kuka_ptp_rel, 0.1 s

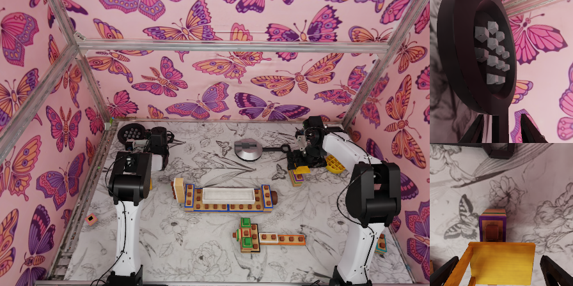R joints 3 118 94 -55 0 -2, 438 -276 74, 19 2 -98, 11 -99 0, 91. L joints -4 138 84 31 -31 -88, 615 357 49, 82 48 -33, 40 -6 91, 42. Camera -116 71 879, 64 -1 -77, 0 -100 1

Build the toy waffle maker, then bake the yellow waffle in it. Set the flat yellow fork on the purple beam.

R: GRIP(92.4)
L: PTP_REL {A1 0.04, A2 0.03, A3 -0.04, A4 0.04, A5 0.07, A6 0.01}
L: GRIP(41.8)
